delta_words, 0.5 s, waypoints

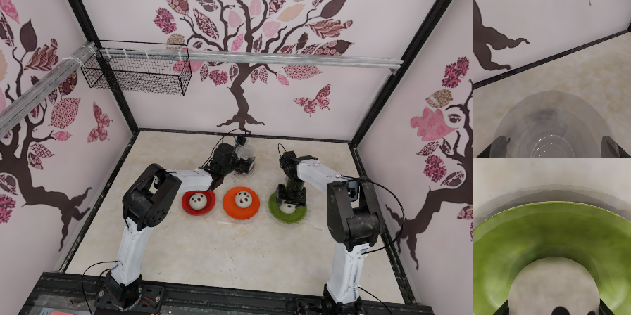R 213 777 416, 1 100 -4, 99 -1 -14, 60. L 44 693 608, 56 34 76, 80 0 -59, 78. Camera 805, 1 76 65, 100 -1 0

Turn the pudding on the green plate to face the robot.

R left 1 up 11 away 4 tipaway 1 ccw 62 tipleft 1 close 2 L left 2 down 2 away 4 tipaway 1 ccw 1 tipright 1 close 10
